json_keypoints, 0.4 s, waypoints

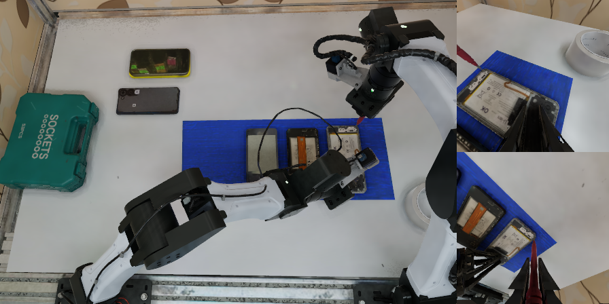R 393 -244 98, 3 0 -100, 72 -69 2, 14. L 263 -223 24, 35 -71 -61, -90 -44 0, 21. Camera -1 -5 847, 36 7 -93, 2 -100 -6
{"right": {"points": [389.6, -243.9, 217.5, 380.6, -232.6, 97.2, 405.1, -256.1, 97.9]}, "left": {"points": [221.3, -137.4, 96.9, 244.7, -232.0, 23.8, 281.4, -213.9, 23.7]}}

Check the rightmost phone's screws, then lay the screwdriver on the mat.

{"right": {"points": [387.9, -245.2, 208.5, 380.4, -236.9, 88.6, 395.4, -250.2, 88.4]}, "left": {"points": [220.9, -135.3, 91.8, 243.6, -228.0, 16.4, 279.5, -210.4, 16.1]}}
